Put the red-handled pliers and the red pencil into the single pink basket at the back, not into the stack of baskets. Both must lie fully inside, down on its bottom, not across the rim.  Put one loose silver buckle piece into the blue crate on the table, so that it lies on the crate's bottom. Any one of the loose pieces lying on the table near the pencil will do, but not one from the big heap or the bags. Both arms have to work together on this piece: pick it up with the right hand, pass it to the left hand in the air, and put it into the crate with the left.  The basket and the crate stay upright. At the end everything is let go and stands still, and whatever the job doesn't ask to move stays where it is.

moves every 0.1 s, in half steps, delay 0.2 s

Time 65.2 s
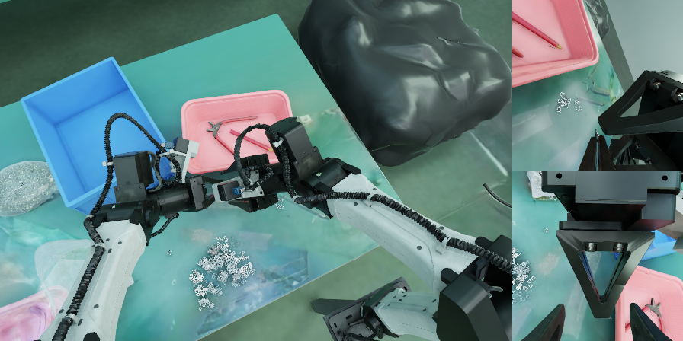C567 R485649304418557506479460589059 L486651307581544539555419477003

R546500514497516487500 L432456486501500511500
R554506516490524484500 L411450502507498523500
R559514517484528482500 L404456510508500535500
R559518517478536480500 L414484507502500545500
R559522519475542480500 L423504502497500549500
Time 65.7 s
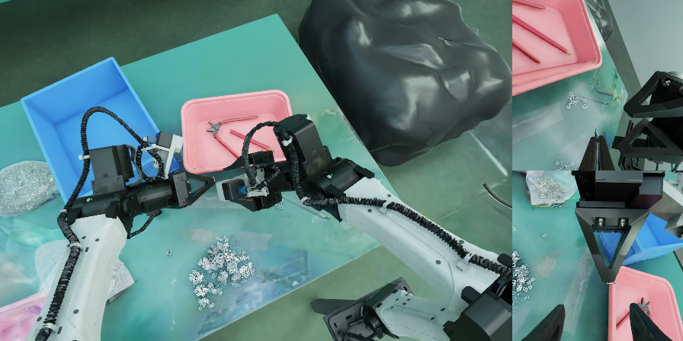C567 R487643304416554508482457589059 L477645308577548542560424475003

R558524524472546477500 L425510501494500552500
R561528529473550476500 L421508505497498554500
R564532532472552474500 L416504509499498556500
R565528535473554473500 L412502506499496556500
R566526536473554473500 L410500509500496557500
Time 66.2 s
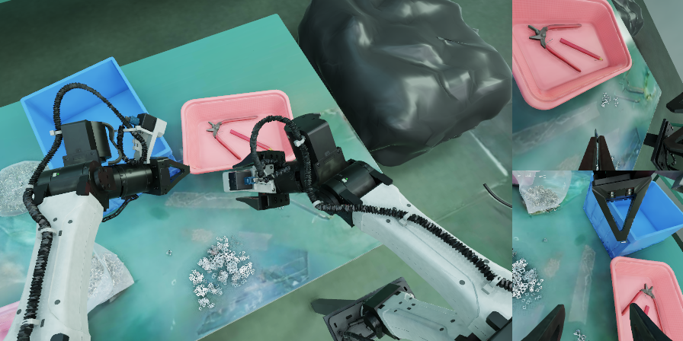C567 R492639303418556514494468595059 L464644313561567543579446472003

R565522537475554474500 L410500509500496557500
R567516541476554475500 L409498511500496557500
R567514541478554477500 L406498511500496557500
R568512540478554477500 L405498513500496557500
R568514537476554475500 L405496513502496558500
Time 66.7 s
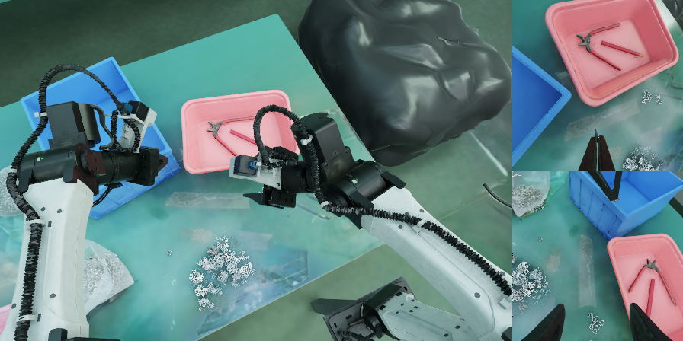C567 R497639305424562521512482598059 L451644318536581546592475471003

R568512537476554475500 L405494513503494557500
R571512537477552474500 L403490514505494558500
R572514535479552475500 L401486520506494559500
R572516532479550475500 L398482528509496562500
R569520530480546474500 L390480531510496557500
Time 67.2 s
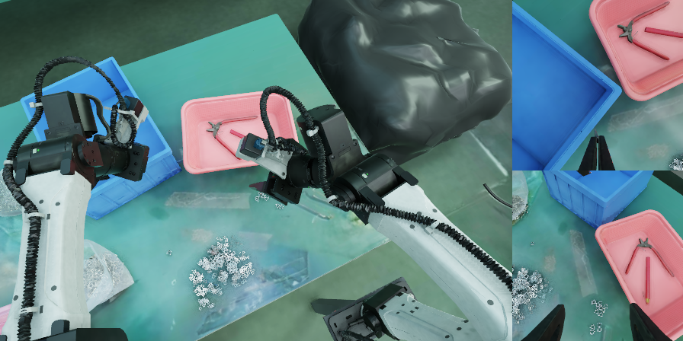C567 R502636308431567528532494595059 L439645322510588547596505471002

R566518530483542476500 L383478534511496556500
R560520528486538476500 L391476530511496547500
R558522527488534477500 L386478529509494536500
R558522527489532476500 L385476530508494525500
R558520527490530477500 L380478534508496519500
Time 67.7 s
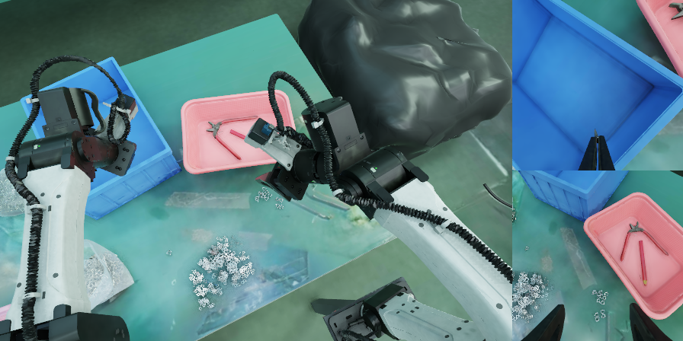C567 R506635310438572531546501589059 L425647327487586549590531470002

R555522527492526478500 L408482518504496514500
R555522527492524478500 L429508512501498508500
R555522527493524477500 L444532511496498505500
R557520528493524477500 L443544523
R552524524493522477500 L446558526
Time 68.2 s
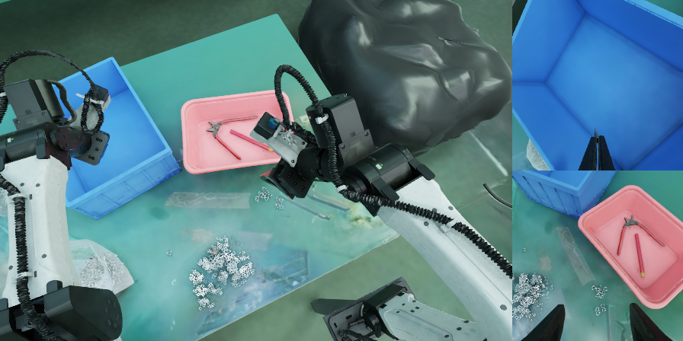C567 R508634311440573532551504586059 L409647334479582553588539473002

R551526523493520477500 L451564522
R546528522493518477500 L459560526503498505500
R545528521495518478500 L464528525508498506500
R544528522495518478500 L465532523508498506500
R544530522495518478500 L467542522508498506500
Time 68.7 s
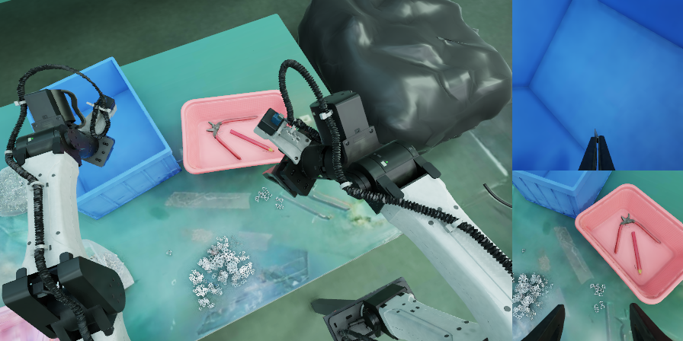C567 R510633311441574533553504585059 L404664339479585549588538472002

R544530522495518478500 L468552520506498505500
R544530522495518478500 L470544512
R544530522495518478500 L472540509
R544530522495518478500 L474532507505496504500
R539528519495516481500 L474528507505496504500
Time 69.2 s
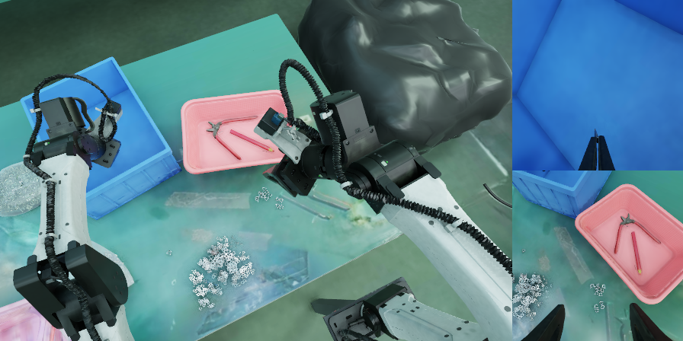C567 R510633311442574533554504584059 L402673342479584550588539472002

R528522513498512483500 L472530506
R519512508500508487500 L473524504
R514508509500506490500 L476522501
R512506507501504493500 L474518500
R509506508501504493500 L474518500
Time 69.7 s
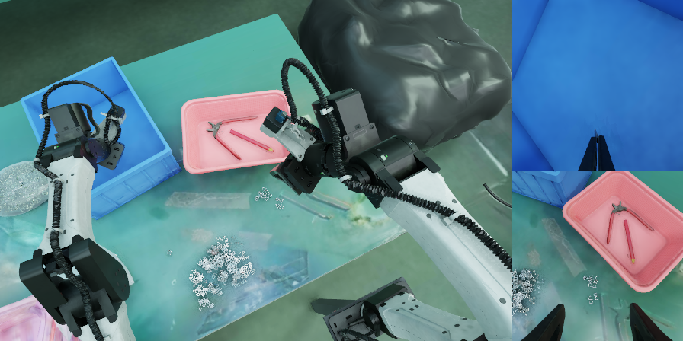C567 R514636313448578534558503581059 L402679344479583551587540472002

R511506506502504494500 L474520500
R509506508502504494500 L476522498
R509506508502504494500 L477516497
R509506508502504494500 L477508497
R509506508502504494500 L478504495
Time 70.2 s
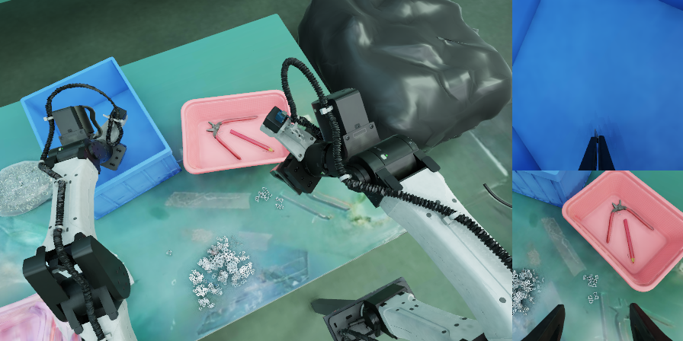C567 R514636313448579534558503581059 L402682345478583552587540472002

R509506508502504494500 L477504494
R509506508502504494500 L477504494
R506504505 L477504494
R505504504 L478504492
R503504503 L478504492
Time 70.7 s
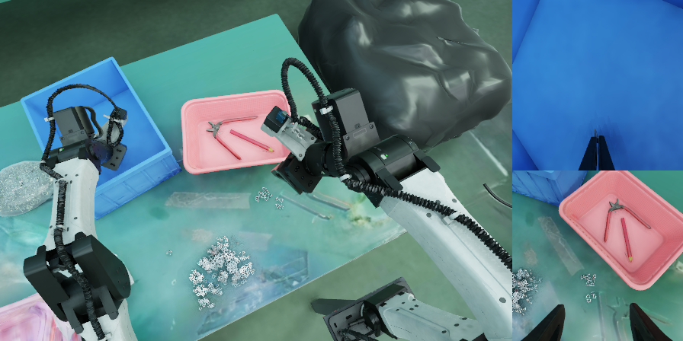C567 R515636314450579535559502581059 L401682345478583552587540472002

L478504492
L477502494
L478500495
L478500495
L481502495
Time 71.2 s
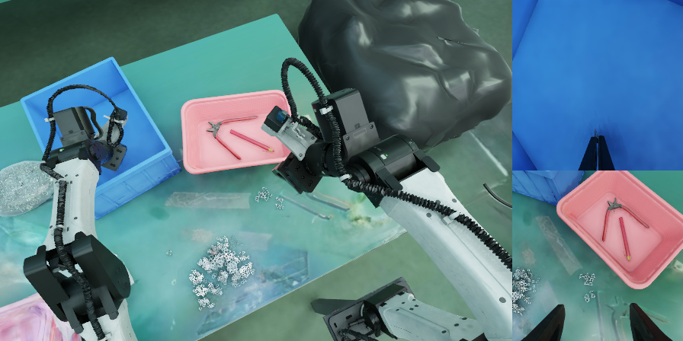C567 R515636314451579536560501580059 L401682345478583552587540472002

L481502495
L481502495
L481502495
L481502495
L484502495
L485502496
L487502497
L488502496
L488502496
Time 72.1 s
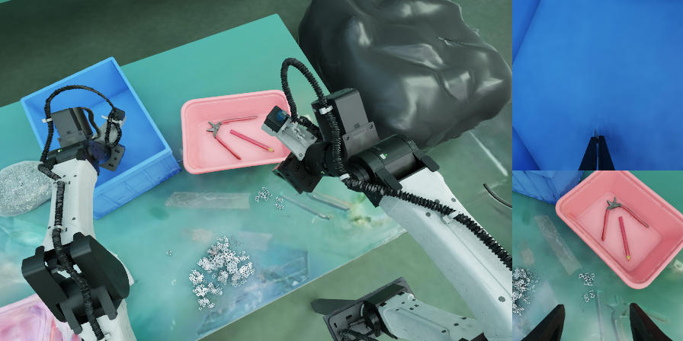C567 R515636314451580536560501580059 L400682345478582552587540473002

L488502496
L488500496
L487500497
L490500497
L491500498
L496500499
hold
L496500499
L496500499499500502527
L496500499499500502527
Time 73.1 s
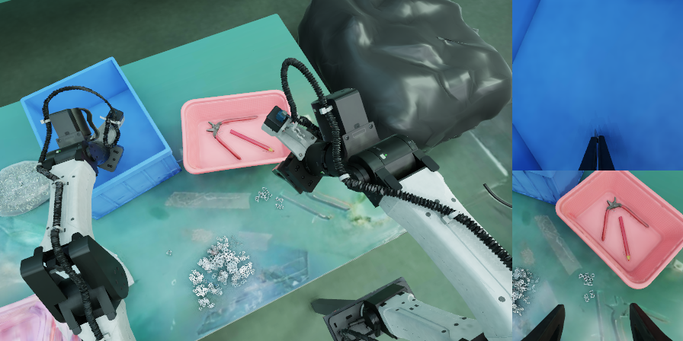C567 R515636314451580536560501580059 L399683344477582552588540474002

L497498500500500500514
L497498500
L497484497
L499472494
L500446490
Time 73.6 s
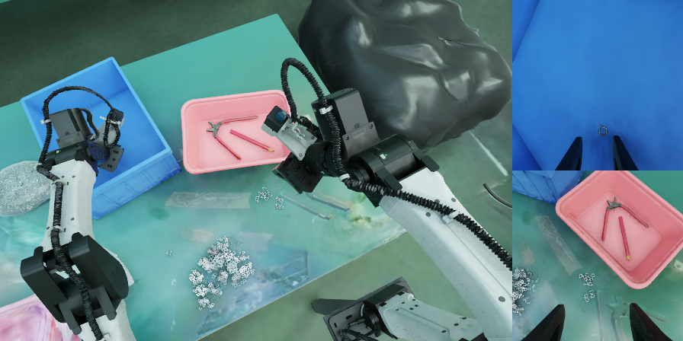C567 R515636314451580536560501580059 L399683344477583552588540474028

L504422485
L508386478
L510352472
L506354479505500504500
L507330475511500506500
L506358477509500505500
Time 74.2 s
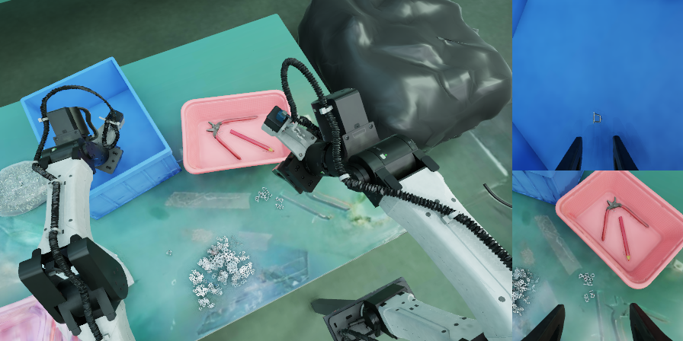C567 R515636314451580536560501580059 L400680341479585548588537472028

L513354464507500503500
L517354454506500502500
L520344444
L517364454505500504500
L518374453
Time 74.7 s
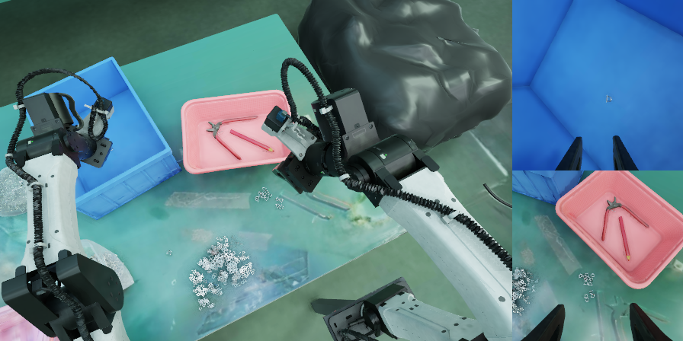C567 R515636314451580536560501580059 L402663338478584550588539473028

L519384451
L518388453
L518380455506500502500
L512386466509500505500
L510402472509500505500
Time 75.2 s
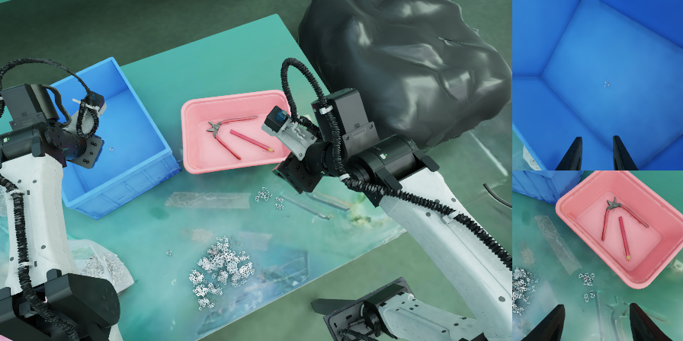C567 R515636314451580536560501580059 L404652332479585548588538472028

L508416478509500505500
L505426481507500503500
L505426484509500505500
L505426484509500505500
L504430485509500505500
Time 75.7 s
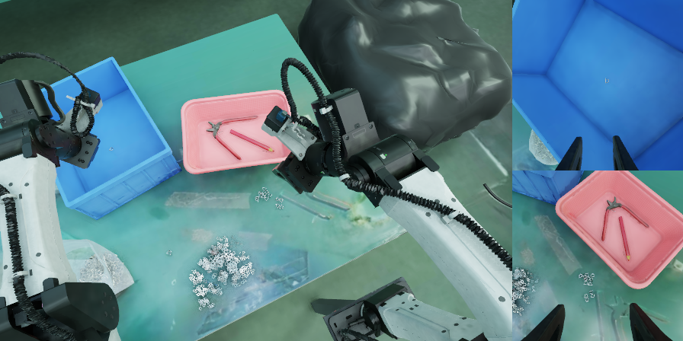C567 R515636314451580536560501580059 L405647331479585548588538472028

L504430485509500505500
L504430485509500505500
L505430484509500505500
L505430484509500505500
L503434487509500505500
L504442488507500503500
L503450490507500503500
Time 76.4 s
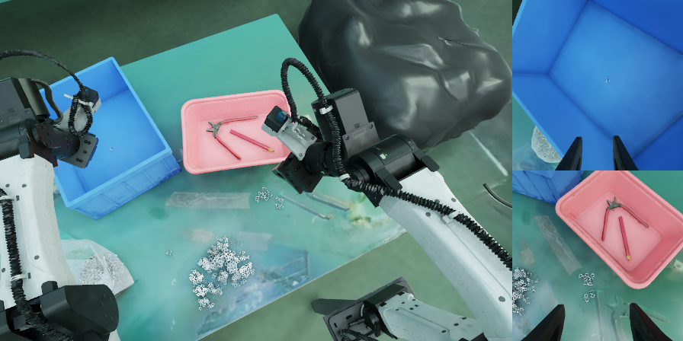C567 R515636314451580536560501580059 L405645330479584549588538472028

L503452490507500503500
L503452490507500503500
L503452490507500503500
L503454490506500502500
L503454490506500502500
L503456490506500502500
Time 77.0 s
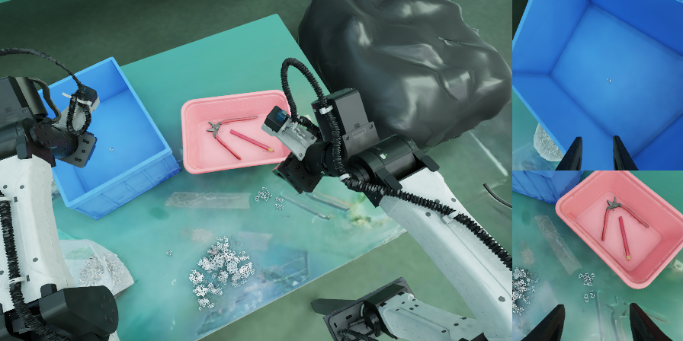C567 R515636314451580536560501580059 L405644330478584549588539472028

L502454491507500503500
L502454491507500503500
L502454491507500503500
L502456491507500503500
L502454491507500503500
L502460491506500502500
L501472493
L501478493
L502478494
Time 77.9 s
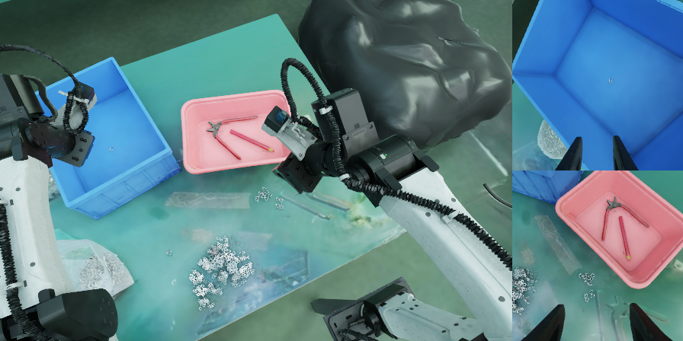C567 R515637314451580536560501580059 L405641329478583551588540473028

L502478494
L502478494
L502478494
L502478494
L502478494
L502478494
L502478494
L501480496
L501482498
L500490500
L500496500
hold
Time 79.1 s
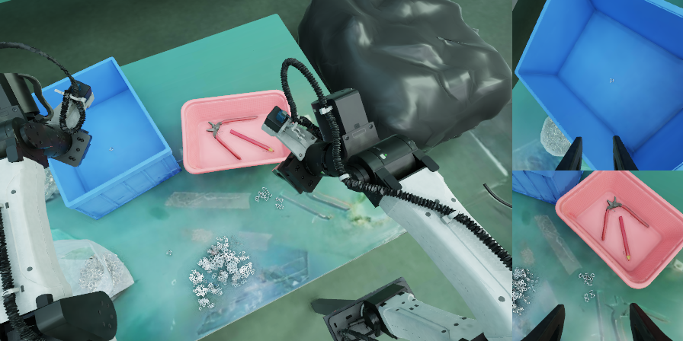C567 R515637314451580536560501580059 L405638329477583552587541473028

done
